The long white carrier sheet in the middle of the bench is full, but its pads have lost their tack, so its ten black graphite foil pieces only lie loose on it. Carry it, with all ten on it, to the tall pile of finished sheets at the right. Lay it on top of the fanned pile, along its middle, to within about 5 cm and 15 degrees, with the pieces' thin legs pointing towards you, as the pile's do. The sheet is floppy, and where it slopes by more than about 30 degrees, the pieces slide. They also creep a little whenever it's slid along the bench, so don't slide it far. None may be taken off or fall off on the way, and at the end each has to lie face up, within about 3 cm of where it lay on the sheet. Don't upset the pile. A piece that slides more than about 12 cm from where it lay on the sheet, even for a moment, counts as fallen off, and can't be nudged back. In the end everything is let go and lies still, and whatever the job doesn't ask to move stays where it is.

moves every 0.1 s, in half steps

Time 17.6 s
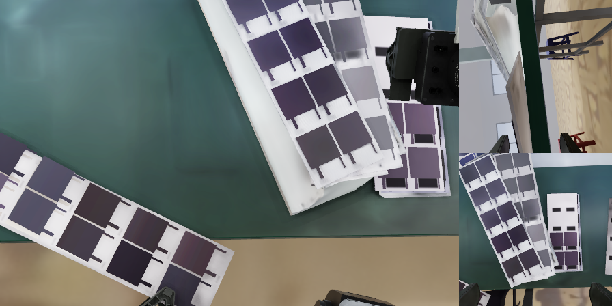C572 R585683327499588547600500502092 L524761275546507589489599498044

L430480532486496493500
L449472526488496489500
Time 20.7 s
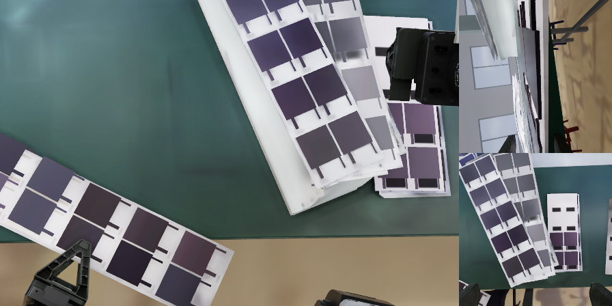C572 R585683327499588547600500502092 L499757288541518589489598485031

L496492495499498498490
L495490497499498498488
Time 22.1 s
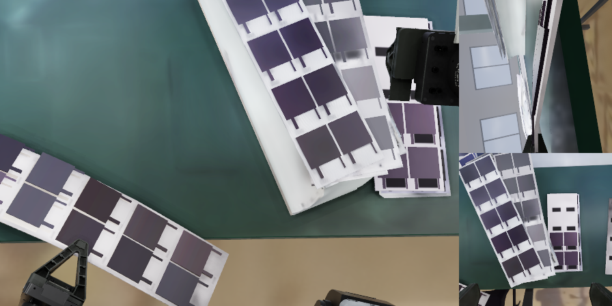C572 R585683327499588547600500502092 L499747288541519589488598485003

L509424505501502494498
L521418519500508497498
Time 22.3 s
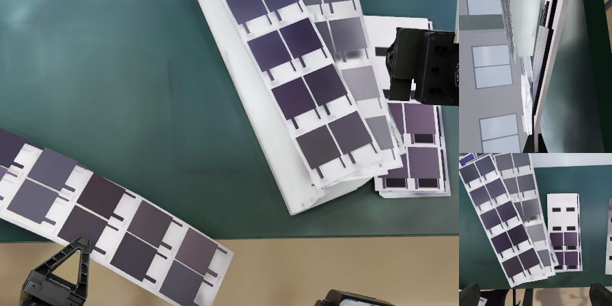C572 R585683327499588547600500502092 L500741288542518589491598484003

L532414533500514500498
L554412546500522503498
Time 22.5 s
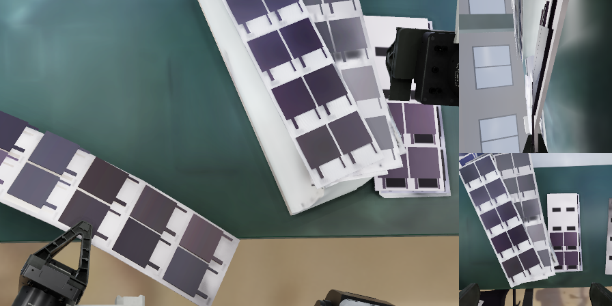C572 R585683327499588547600500502092 L500734292543518588491598484003

L576410554501530504498
L599408564501538502498
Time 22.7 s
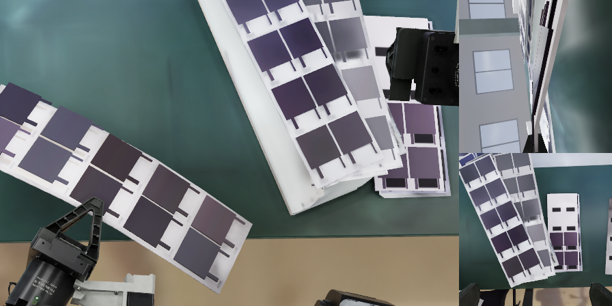C572 R585683327499588547600500502092 L504727299546519587490598484003

L610414567501544502498
L606432560501546502498
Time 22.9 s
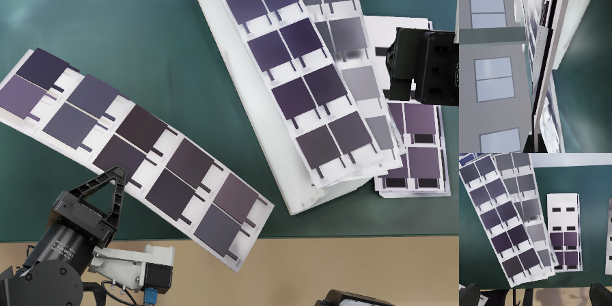C572 R585683327499588547600500502092 L510721306552519583489598485003

L599446548503546500498
L593460540501542502499
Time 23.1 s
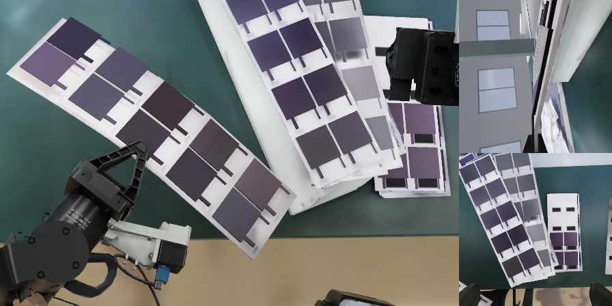C572 R585683327499588547600500502092 L516716312559518578489598486003

L592484543501540504498
L592496546498540504498
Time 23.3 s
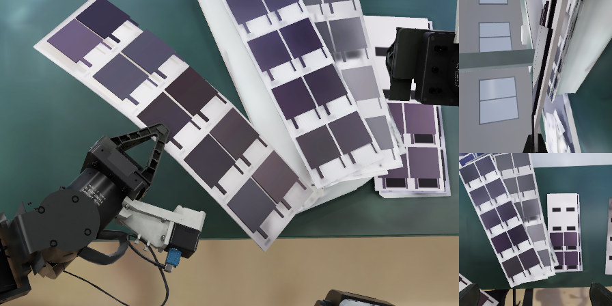C572 R585683327499588547600500502092 L521714317565518574487598487003

L587502545498536504498
L587502545500536503499
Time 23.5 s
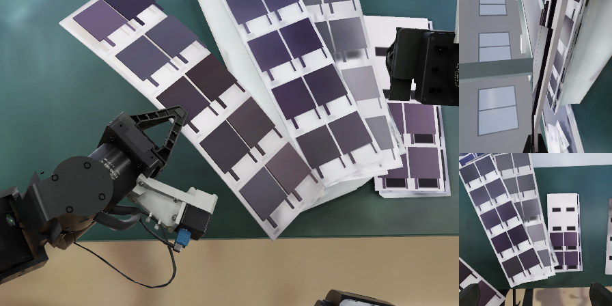C572 R585683327499588547600500502092 L526714322570519569486598487003

L588502547500536500498
L583506548498536501499
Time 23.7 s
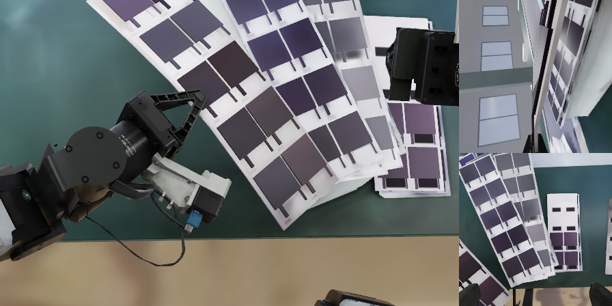C572 R585683327499588547600500502092 L531714327575519564485598488003

L582508549500536503499
L582506549498536501499
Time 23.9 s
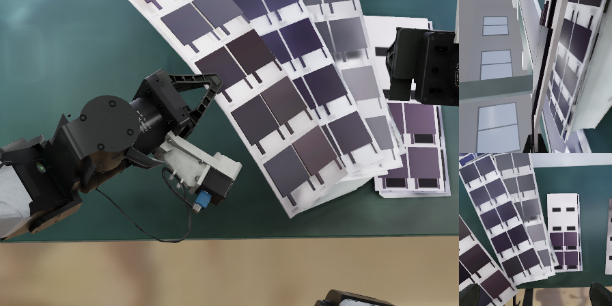C572 R585683327499588547600500502092 L536714332579519558484598489003

L581504548498534501499
L581506548498534501499
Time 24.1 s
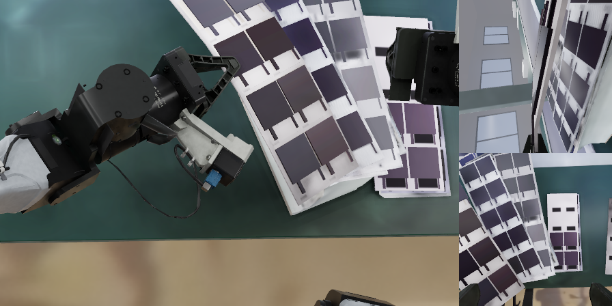C572 R585683327499588547600500502092 L541714337583520553483598490003

L582506549500534500499
L567508538500528500499
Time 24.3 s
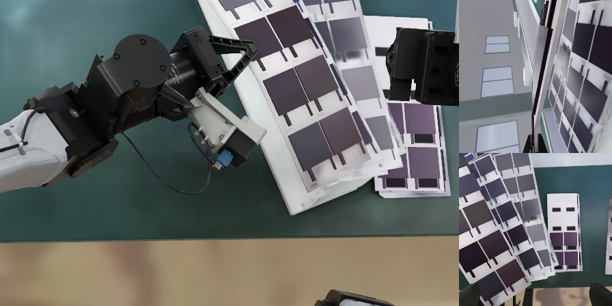C572 R585683327499588547600500502092 L546714342586519547483598491003

L558516533500526500499
L557520531498526501499
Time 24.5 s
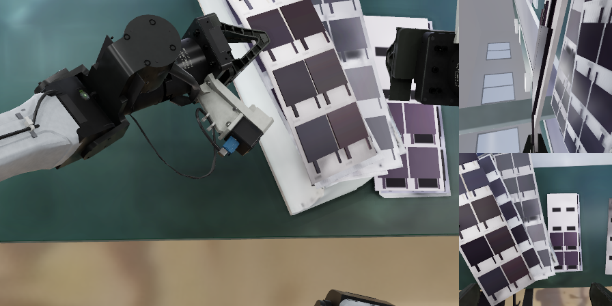C572 R585683327499588547600500502092 L550714345588519543483598492003

L546518521498520501499
L534526513498516501499
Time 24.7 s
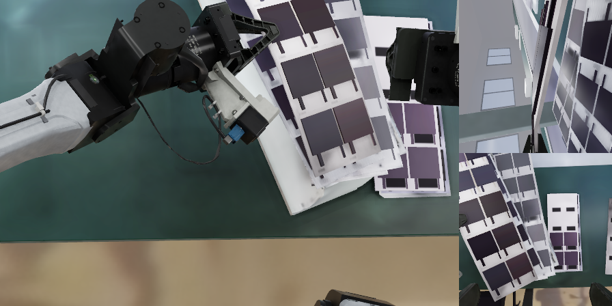C572 R585683327499588547600500502092 L552714347590519539482598492003

L530530509498512501499
L526538507498510501499
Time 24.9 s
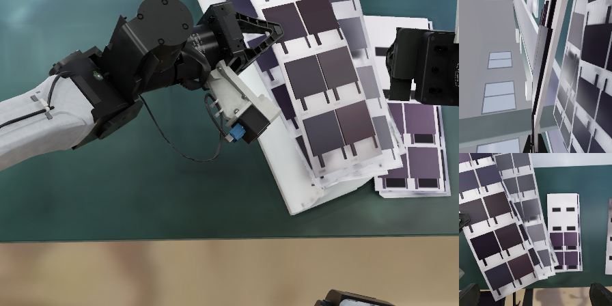C572 R585683327499588547600500502092 L554715347591519537482598493003

L519546508498506501499
L515546506
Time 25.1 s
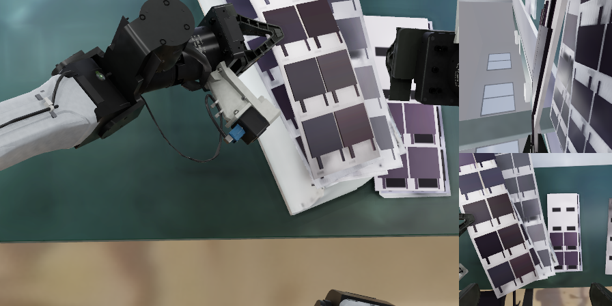C572 R585683327499588547600500502092 L554717347591519536482598493003

L514542504
L511544504
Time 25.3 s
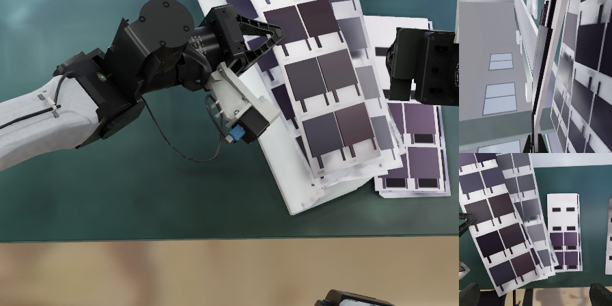C572 R585683327499588547600500502092 L555718348591518536483598494003

L510548502497504503499
L510554502495504504499
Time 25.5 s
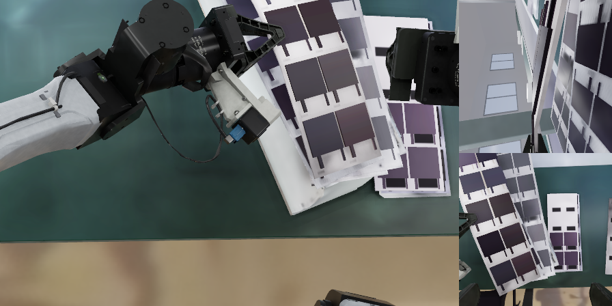C572 R585683327499588547600500502092 L555719348592517536484599494003

L508554501495504504499
L508554501494502505498
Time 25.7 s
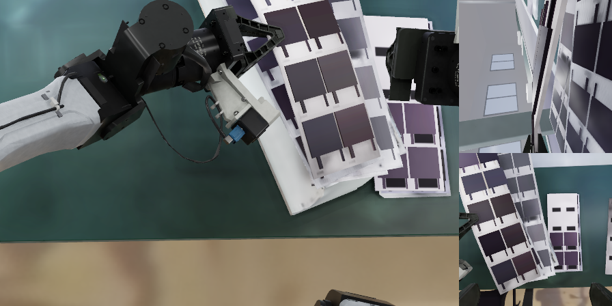C572 R585683327499588547600500502092 L555720348592517536484599494003

L507552499494502505499
L507548499494502505499
